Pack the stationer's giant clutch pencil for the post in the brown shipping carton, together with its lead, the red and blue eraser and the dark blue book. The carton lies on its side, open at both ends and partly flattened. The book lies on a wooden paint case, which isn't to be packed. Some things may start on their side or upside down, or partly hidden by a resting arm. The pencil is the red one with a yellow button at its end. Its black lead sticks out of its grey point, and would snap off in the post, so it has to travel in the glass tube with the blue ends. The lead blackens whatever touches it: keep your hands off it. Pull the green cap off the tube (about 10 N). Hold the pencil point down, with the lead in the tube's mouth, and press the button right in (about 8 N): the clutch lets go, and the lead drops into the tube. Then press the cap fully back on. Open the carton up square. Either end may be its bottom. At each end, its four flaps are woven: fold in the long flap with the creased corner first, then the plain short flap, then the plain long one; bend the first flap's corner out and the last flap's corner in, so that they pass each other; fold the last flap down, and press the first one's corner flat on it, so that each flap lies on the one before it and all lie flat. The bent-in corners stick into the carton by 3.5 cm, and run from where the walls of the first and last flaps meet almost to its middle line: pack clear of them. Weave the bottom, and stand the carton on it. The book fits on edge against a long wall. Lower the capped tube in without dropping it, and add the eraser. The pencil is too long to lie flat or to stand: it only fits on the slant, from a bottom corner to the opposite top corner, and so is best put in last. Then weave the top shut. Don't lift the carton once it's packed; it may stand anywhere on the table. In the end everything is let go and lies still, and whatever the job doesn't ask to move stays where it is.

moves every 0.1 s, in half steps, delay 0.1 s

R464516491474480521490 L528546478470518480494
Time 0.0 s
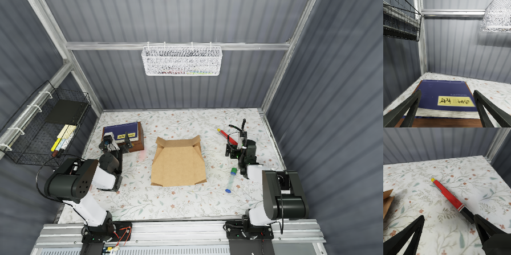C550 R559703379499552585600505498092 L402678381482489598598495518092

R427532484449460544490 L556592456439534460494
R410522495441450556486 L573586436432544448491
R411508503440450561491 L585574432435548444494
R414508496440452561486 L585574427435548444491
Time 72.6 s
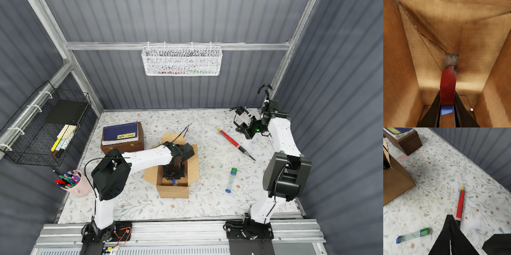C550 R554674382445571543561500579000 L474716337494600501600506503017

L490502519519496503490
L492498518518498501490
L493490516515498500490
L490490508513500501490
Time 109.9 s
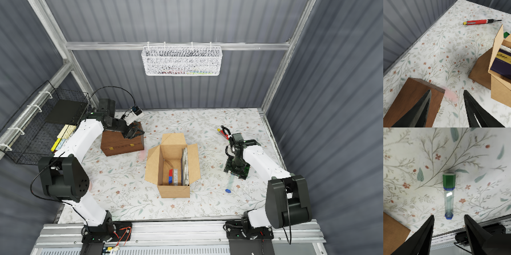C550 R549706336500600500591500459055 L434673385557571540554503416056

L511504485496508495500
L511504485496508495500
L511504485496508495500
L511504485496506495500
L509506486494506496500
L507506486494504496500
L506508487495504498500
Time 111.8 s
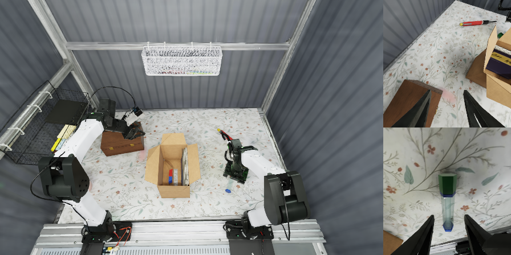C550 R549717335500600500591500459055 L435673384560571537552501415056

R498554505498498501500 L499504498
R498538505 L499504498
R499522507 L499504498
R497512510503498501460 L499504498
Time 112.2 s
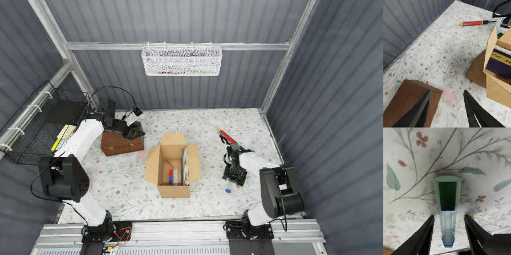C550 R549722334500600499591499459055 L435673384560571537552501415056

R497512508501498502460 L499504498
R497512508501498502462 L499504498
R496512506501498502474 L499504498
R494512507501498502474
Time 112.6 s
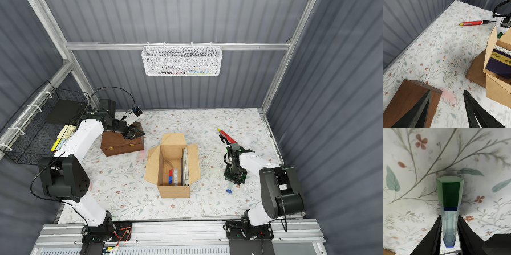C550 R550722334501600499591499459027 L435674384560571537552500415056

R494512507501498502474
R497510488492498501490
R501510471485498500490
R499478477486498502490
R497444482490498502490
R481410516504492511490
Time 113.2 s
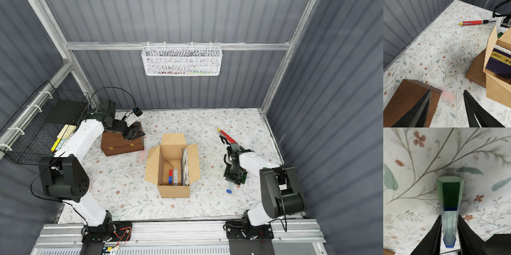C550 R550722333502600497591497459027 L435674383560571537552500415056

R462386561525486520490
R440402591541476531490
R422430596545466538490
R411456594547458542490
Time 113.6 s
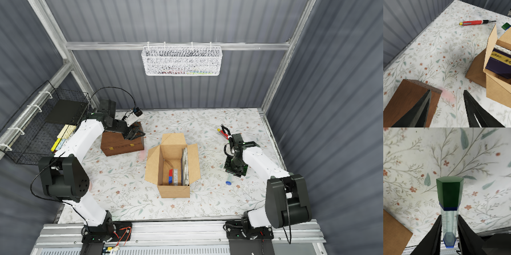C550 R545707342492599510593511465027 L435674383560571537552500415056

R402462604553454546490
R397460615560452547490
R396460617562450546490
R394464612561448544490
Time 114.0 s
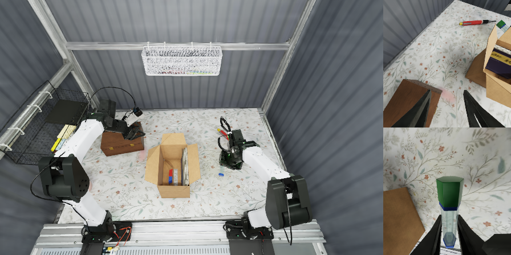C550 R534703354471592528593534486027 L435674383560571537552500415056

R392466608563446544490
R390460602567446542490
R389454600568444542490
R390450596570444541490
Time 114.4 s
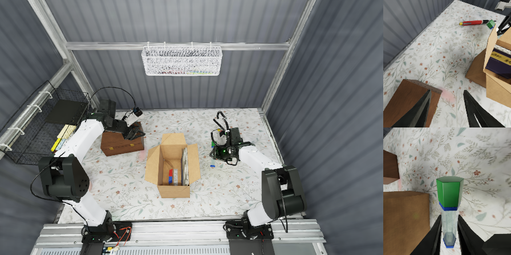C550 R522703366449578538586549514027 L435674383560571537552500415056

R388448592572444540490
R391444587573442537490
R389438583576442539490
R391432583578442538490
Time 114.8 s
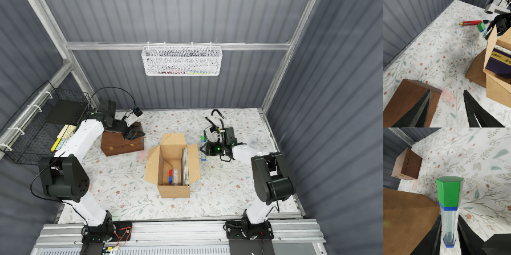C550 R509705375431561539572555542027 L435674383560571537552500415056

R391424583580442539490
R391424578581442536490
R393426571581442536490
R393432562579442535490
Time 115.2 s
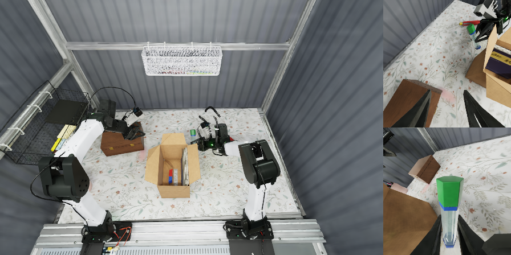C550 R497703385417543536555551566027 L435674383560571537552500415056

R397436554577442536490
R399440549576444534490
R401444544576444534490
R400448540577448531490
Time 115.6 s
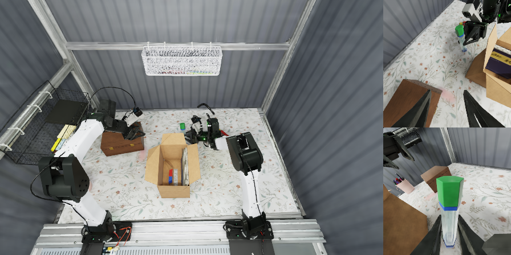C550 R483700396406522524531537587027 L435674383560571537552500415056

R398452537577452531490
R404474508566458525490
R411496482556464521490
R441526470538474513490
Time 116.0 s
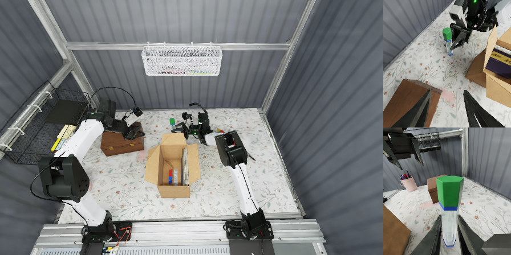C550 R468698403401506509510514598027 L435674383560571537552500415056

R465544477527482509490
R487532490522488506490
R497510497520492507490
R498488501523494508490
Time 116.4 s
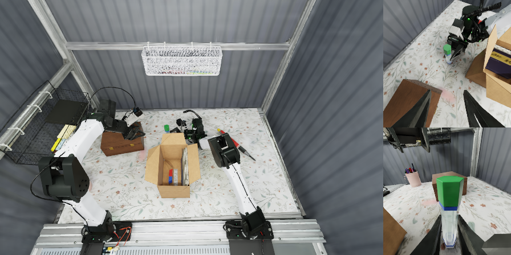C550 R461707399400505502502511599027 L435674383560571537552500415056

R499476503523494510490
R499478503523494508490
R498482501521494509490
R498484501520494507490
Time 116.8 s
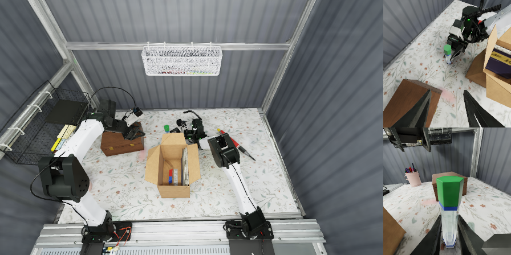C550 R461706399400504501502509600027 L435674383560571537552500415056

R498486501518494508490
R498488501517494506490
R498488501517494506490
R500488500517494506490
R500488500517494506490
R500488500517496506490
R498488501517496506490
R498488501517496506490
R499488503517496506490
R499488503517496506490
R498488501517496506490
R498488501517496506490
R501488502517496506490
R499488503517496506490
R499488503517496506490
R498488501517496506490
R498488501517496506490
R499488503517496506490
R499492503520496507490 L520516511492498512500
R499494503523494508490 L540534525483496522500
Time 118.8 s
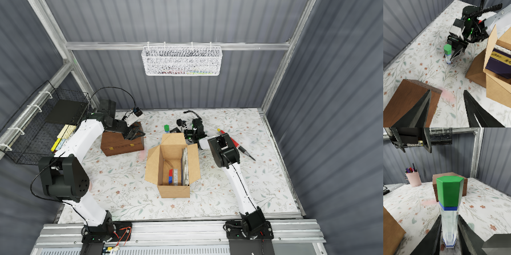C550 R461706399400503501501508600027 L435674383560571537552500415056

R499498503525494509490 L562542536479498528496
R501504502525494509490 L568550540477498529500
R500504500523494508490 L538542526479496523500
R500504500522494506490 L533534530485494521500
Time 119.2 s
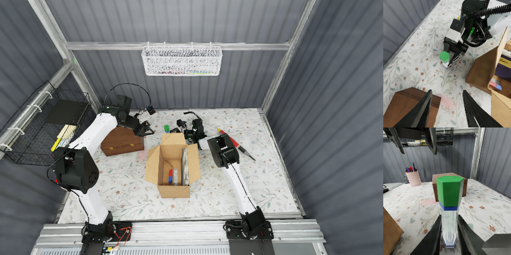C550 R461707399400502501501506600027 L447678388554579530548500412053

R501502502522496506490 L538526536489496520500
R501500502523496508490 L540522540492496518500
R501500502520496507490 L547534537493498516500
R501498502518496508490 L542542530494498513500
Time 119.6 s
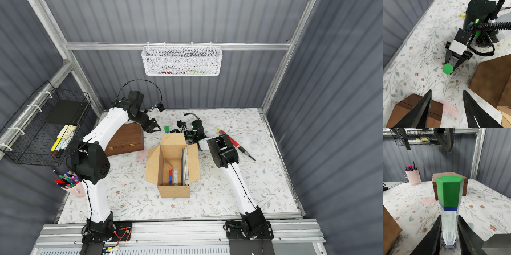C550 R461708399400501501501503600027 L456680395548583527547501412053

R501496502516496507490 L526538526496496510500
R501496502516496507490 L518542523495496509500
R501496502515496505490 L514542518496496506500
R501496502515496505490 L513536516498496505500
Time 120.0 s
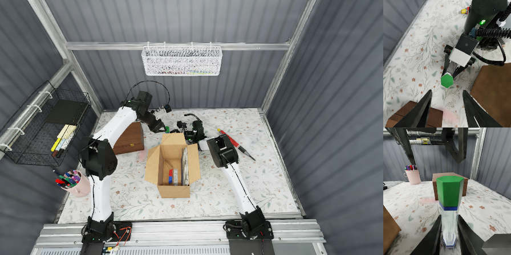C550 R461708399400501501501502600027 L460685397546585526547501412053

R501496502515496505490 L514536514498496505500
R501496502515496505490 L512536514498496505500
R501496502515496505490 L510540513498496505500
R501496502515496505490 L507540512498496505500
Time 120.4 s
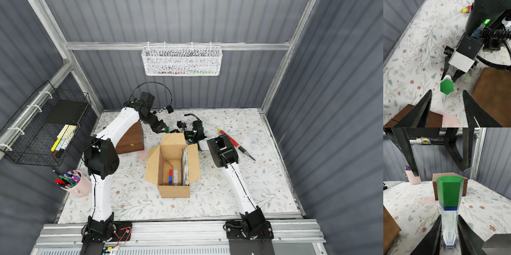C550 R461708399400501501501502600027 L462687399546585526547501412053

R501496502515496505490 L508540510495496504500
R501496502515496505490 L509542507495496504500
R502498499513496506490 L509546505493498505500
R502498499510498503490 L506540504494498507500
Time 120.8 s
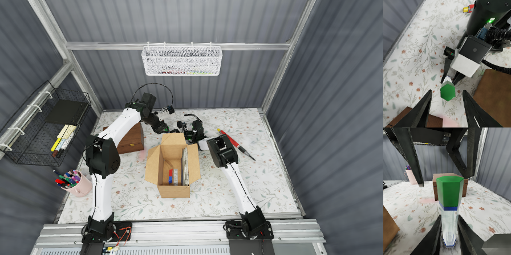C550 R461708399400500500500500600027 L463689399546585526547501412053

R502498499505498502490 L503534503496498506500
L501530504496498506500
L501526504496498506500
L500526504496496506500
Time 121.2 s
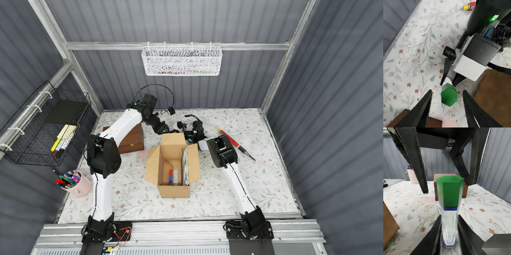C550 R461708399400499498498497600027 L464691399546585525547501412053

L500526504496496506500
L501524504495498504500
L501524504495498504500
L501524504495498504500
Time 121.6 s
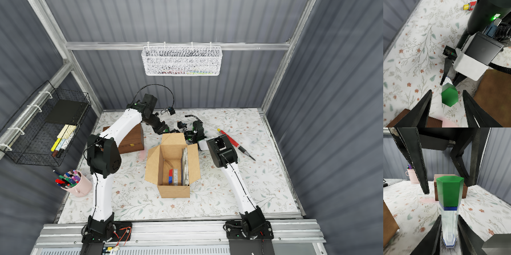C550 R461707399400499498498496600027 L463691399546585525547501412053

L501522504
L501520504
L501518504
L501508502
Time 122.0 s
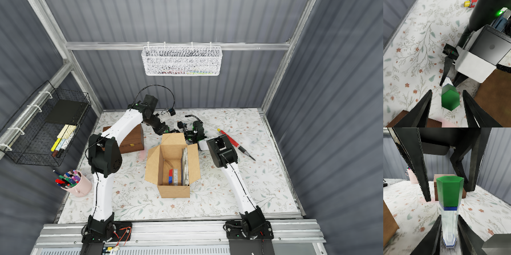C550 R461707399400499498498496600027 L464694400545586523547499412053

hold
L498494501
L498494501
L498494501
L498494501
L498494501
L498494501
L500496500
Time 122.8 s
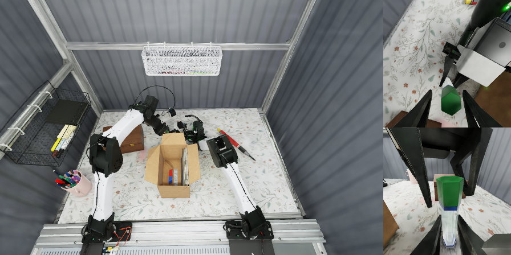C550 R461707399400499498498496600027 L464694400544587523547500412053

hold
hold
hold
R499504503497502497490 L500498500502500499488
R498508505491504495490 L500498500502500499488
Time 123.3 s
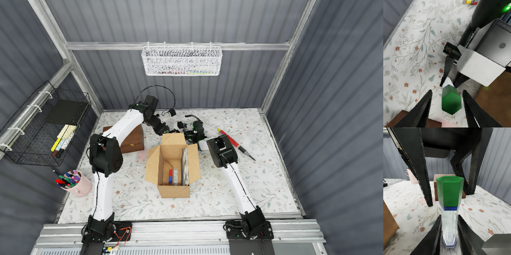C550 R461707399400499498498496600027 L464694400544587524548500412047

R498508505491504495490 L500498500502500499460
R499506503492502497490 L500498500502500499460
R500506500495502498490 L499498503503500501475
R499506498 L498498501502500499475
